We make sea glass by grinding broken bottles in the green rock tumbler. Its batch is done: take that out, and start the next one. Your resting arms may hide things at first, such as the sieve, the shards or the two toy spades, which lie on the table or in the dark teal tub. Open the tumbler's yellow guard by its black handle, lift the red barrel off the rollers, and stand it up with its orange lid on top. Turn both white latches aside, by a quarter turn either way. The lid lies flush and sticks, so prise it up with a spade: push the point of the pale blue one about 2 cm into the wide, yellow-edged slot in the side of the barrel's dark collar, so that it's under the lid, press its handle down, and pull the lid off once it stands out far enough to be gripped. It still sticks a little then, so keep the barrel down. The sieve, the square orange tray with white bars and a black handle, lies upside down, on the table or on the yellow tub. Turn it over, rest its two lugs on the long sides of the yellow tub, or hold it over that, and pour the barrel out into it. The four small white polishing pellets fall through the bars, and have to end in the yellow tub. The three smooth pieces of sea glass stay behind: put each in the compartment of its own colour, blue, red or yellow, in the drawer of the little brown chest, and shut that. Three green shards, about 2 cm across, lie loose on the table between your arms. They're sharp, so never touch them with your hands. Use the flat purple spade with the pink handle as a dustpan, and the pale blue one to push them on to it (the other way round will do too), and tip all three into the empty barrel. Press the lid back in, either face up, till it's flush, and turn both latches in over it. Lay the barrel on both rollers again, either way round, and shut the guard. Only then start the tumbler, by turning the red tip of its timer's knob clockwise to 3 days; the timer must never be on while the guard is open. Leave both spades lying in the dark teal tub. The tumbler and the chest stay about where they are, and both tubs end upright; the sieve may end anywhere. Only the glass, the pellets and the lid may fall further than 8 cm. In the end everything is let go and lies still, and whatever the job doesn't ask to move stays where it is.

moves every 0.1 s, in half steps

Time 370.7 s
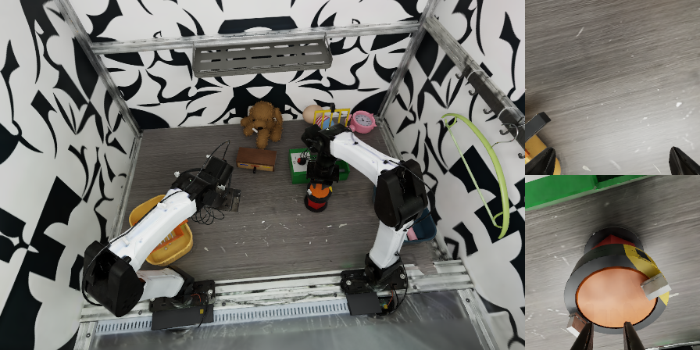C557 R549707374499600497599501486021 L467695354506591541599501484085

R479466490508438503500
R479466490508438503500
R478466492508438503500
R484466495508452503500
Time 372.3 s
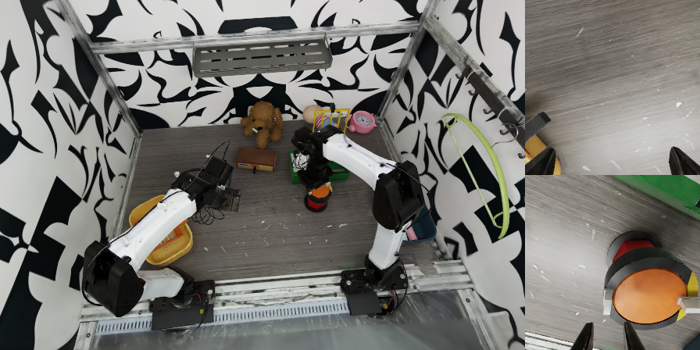C557 R542704371499600498589502546021 L467695354506591541599501484085

R498482500
R500486498
R500490498
R500492498
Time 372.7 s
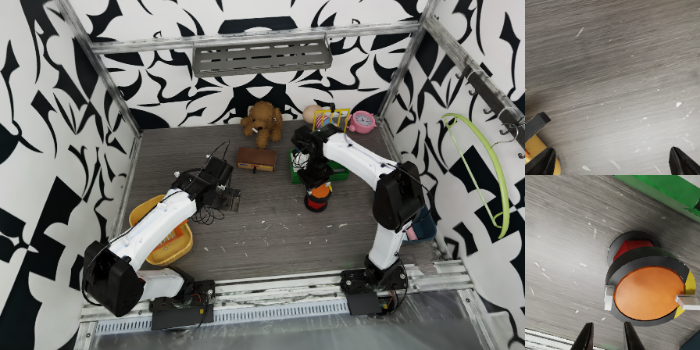C557 R542703371499600498588502547021 L467695354506591541599501484085

R500494500
hold
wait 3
R500512500500510500500
R500520502500518500500
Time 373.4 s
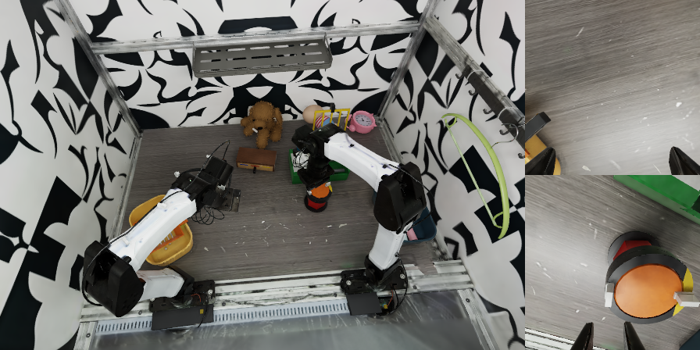C557 R542702371498600499588502547021 L467695354506591541599501484085

R500532500500520500500
R500542500500520500500
R500546500500516500500
R498544504502512500500
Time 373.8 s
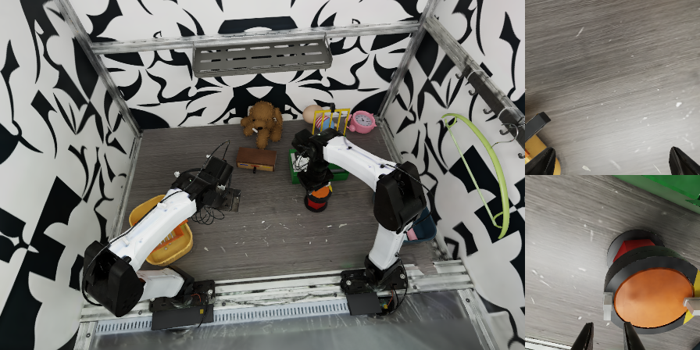C557 R542707371499600498591502541022 L467695354506591541599501484085

R496532506502508500495
R496522506502506500495
R498516504500506500494
R500516500500504500494
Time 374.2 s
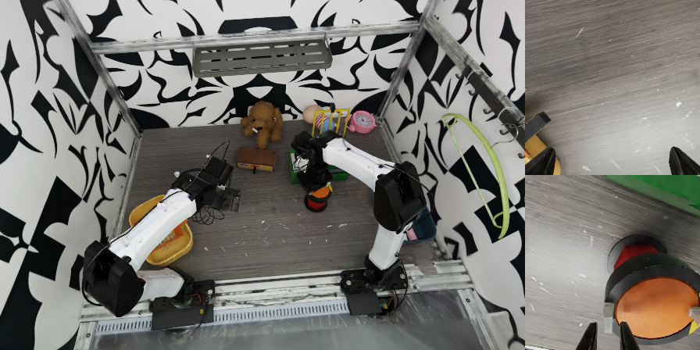C557 R542708372498600500592502539014 L467695354506591541599501484085

R502516498498504498494
R502516498498504498495
R502512498498504498495
R500510498498502498495
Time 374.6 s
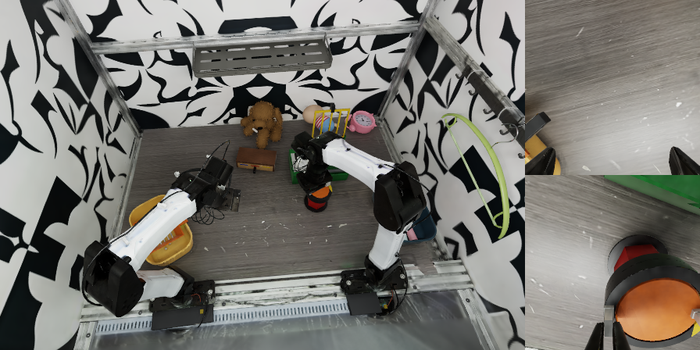C557 R542709371498600500592502538006 L467695354506591541599501484085

R502510498498502498495
R502510498
R502510498
R502514498498500498507
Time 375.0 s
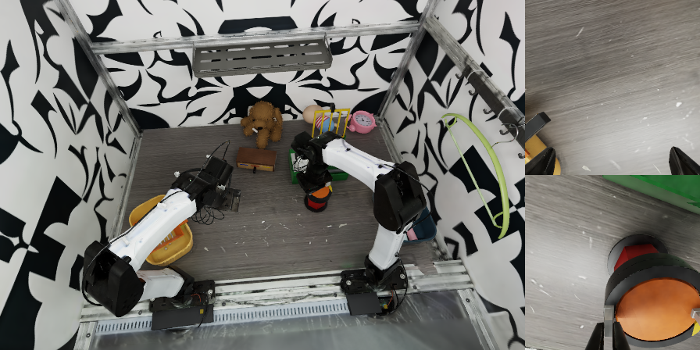C557 R542709371498600500593502537006 L467695354506591541599501484085

R502518498
R502518498498540500500
R502518498496580500500
R502518498494612500500
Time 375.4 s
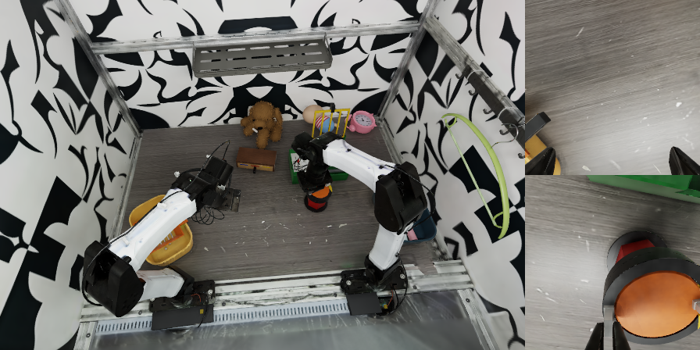C557 R542709371498600501598502518006 L467695354506591541599501484085

R502518496494630502500
R502518496492638501500
R502518496492644501500
R500518496492646501500
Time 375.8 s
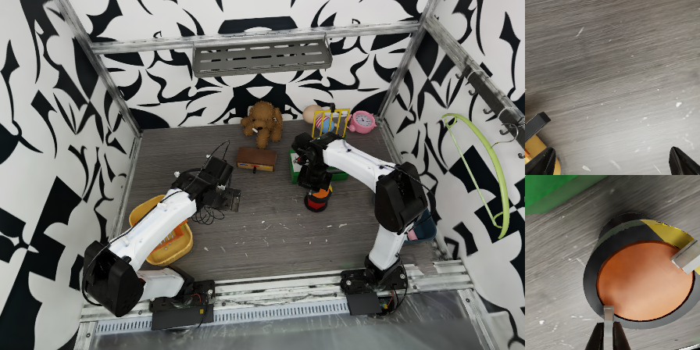C557 R543709371498600502589503455006 L467695354506591541599501484085

R500518496492646503500
R500518496494620502500
R500518496494594502500
R498518496494560502500
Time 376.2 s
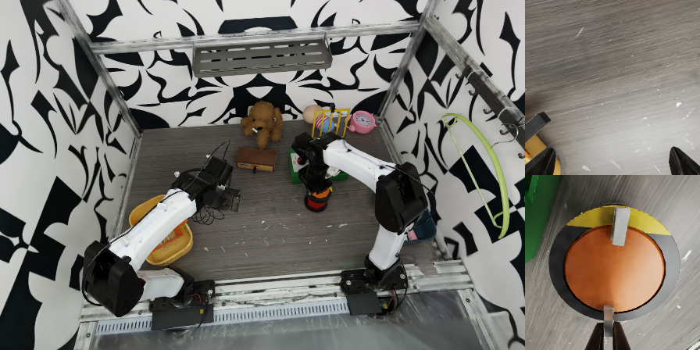C557 R544709370499600503551503414006 L467695354506591541599501484085

R498518498494534502500
R498518498494518500500
R498518498496508500500
R498518498496504500517
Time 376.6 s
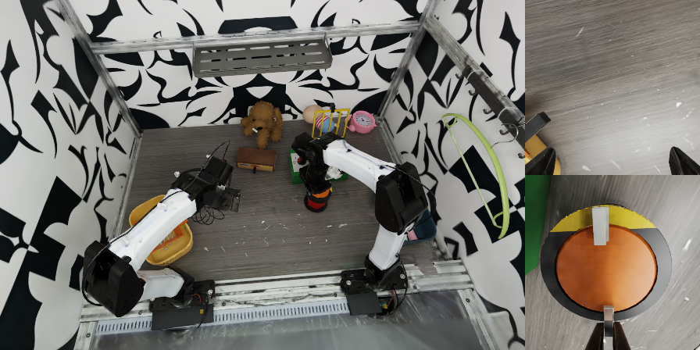C557 R543709370499600503542503409009 L467695354506591541599501484085

R498518498496502500517
R498512498496502500511
hold
hold
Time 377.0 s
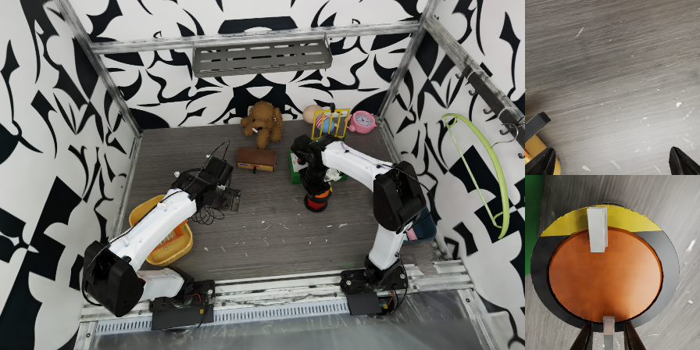C557 R543712370499600502541502409022 L467695354506591541599501484085

hold
R494470496500498500500
R490444493
R470448476506490498509
R453466455510484495509
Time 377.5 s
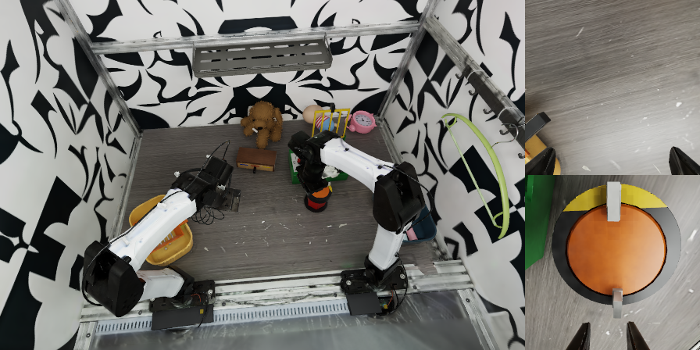C557 R539707369498600503544504410028 L467695354506591541599501484085

R446486436515478491505
R448490436521478487509
R452490448529478488509
R460488465531482492505
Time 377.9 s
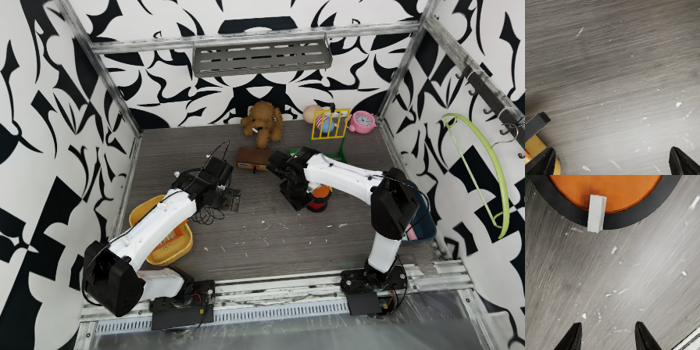C557 R527709356502600508558505419039 L467695354506591541599501484085

R468490474535480490508
R471490478539476489508
R475490480543470489511
R479490484545468487507
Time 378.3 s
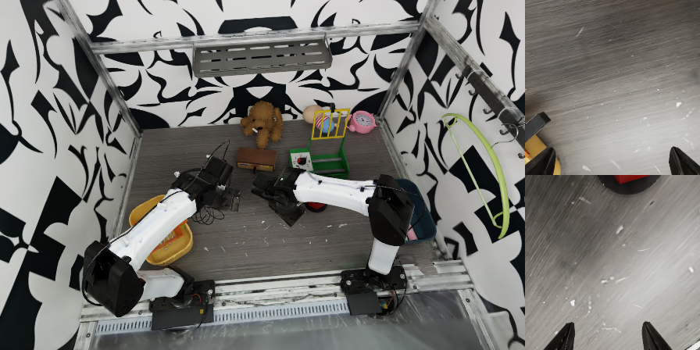C557 R521711349506597522571511430052 L467695354506591541599501484085

R492488495547468487511
R496484504549468487508
R503484508549466487511
R507484513551464486507
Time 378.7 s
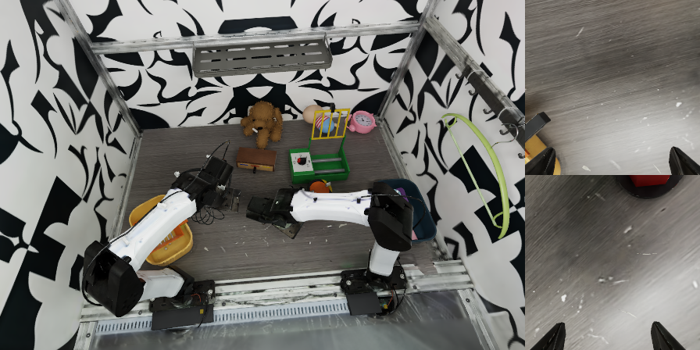C557 R520714345509591539583515446066 L467695354506591541599501484085

R509484515551464486511
R509482515551464484508
R509480517553464484510
R511480519553466484506
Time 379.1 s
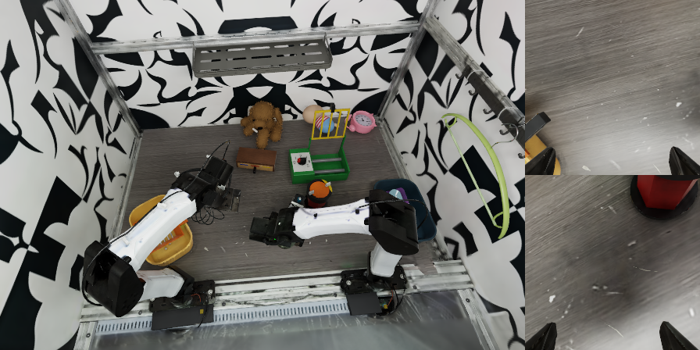C557 R522717343509581557593514465079 L467695354506591541599501484085

R522478526553468484507
R530478530555470484505
R547476541555472484500
R557476550557472484500
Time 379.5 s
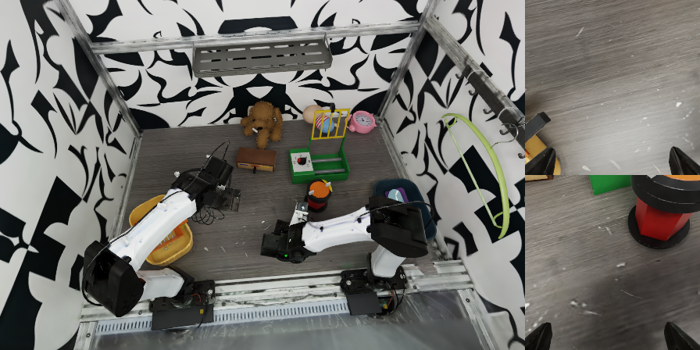C557 R530720345507568573598508483085 L467695354506591541599501484085

R539468545545480489500
R537464551540484495500
R536464557536488497500
R554470558534490494500
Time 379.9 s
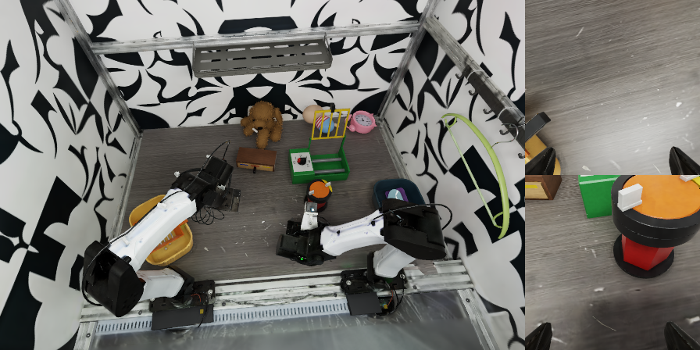C557 R539721350504557582600504493085 L467695354506591541599501484085

R543468549530492494500
R527466544528492498500
R519466539524494500500
R522468536522496500500
